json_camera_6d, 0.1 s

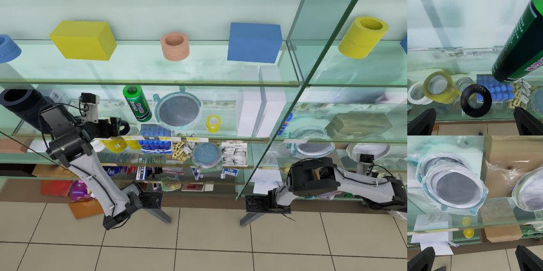R 585 140 774, 15 -39 91, 99 7 -13, 92. L -356 -57 692, 5 -40 91, 100 5 -4, 92. Camera 971, -2 -52 -86
{"right": {"position": [0.585, 0.140, 0.774], "rotation": [0.015, -0.916, -0.401, 0.989, 0.074, -0.132], "gripper": 0.092}, "left": {"position": [-0.356, -0.057, 0.692], "rotation": [0.029, -0.914, -0.405, 0.998, 0.047, -0.036], "gripper": 0.092}}

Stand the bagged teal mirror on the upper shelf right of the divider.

{"right": {"position": [0.585, 0.140, 0.774], "rotation": [0.015, -0.916, -0.401, 0.989, 0.074, -0.132], "gripper": 0.092}, "left": {"position": [-0.354, -0.058, 0.692], "rotation": [0.099, -0.895, -0.435, 0.995, 0.090, 0.042], "gripper": 0.092}}
